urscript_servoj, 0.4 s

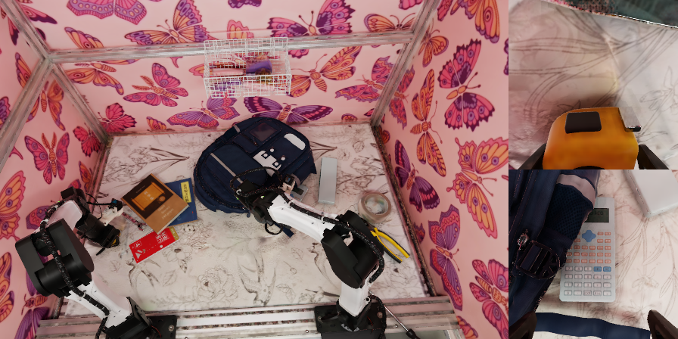R joints 42 104 74 -51 34 75, 328 -131 90, 46 -33 -83, -58 -82 0, 93. L joints 29 106 67 -50 0 55, 282 460 19, 0 0 -100, -43 -90 0, 69. Camera -96 -45 983, 54 -1 -84, -5 -100 -3
servoj([0.7371, 1.8232, 1.2918, -0.8949, 0.5891, 1.3120]) # right
rq_move(0) # right
servoj([0.5146, 1.8543, 1.1638, -0.8703, 0.0008, 0.9555]) # left
rq_move(64) # left

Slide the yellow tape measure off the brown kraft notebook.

servoj([0.5122, 1.8544, 1.1638, -0.8698, -0.0017, 0.9528]) # left
rq_move(104) # left
